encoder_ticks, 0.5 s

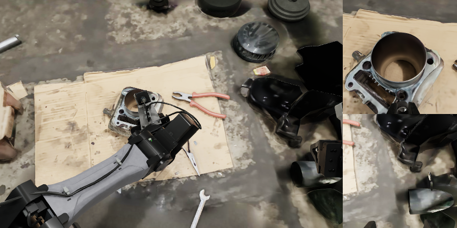R joints -34 70 81 -74 -18 -34, 253 -335 262, 52 3 -85, 7 -100 1, 49. L joints -43 93 61 -33 -46 -57, 345 84 132, 71 34 -62, 43 -90 -1, 12. Camera 60 -12 821, 40 3 -91, 8 -100 0
1658,2850,2974,1204,1847,1658,49,1561,3105,2741,1672,1520,1395,12

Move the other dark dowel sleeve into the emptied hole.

1657,2855,2995,1171,1832,1651,50,1558,3143,2723,1718,1477,1372,0
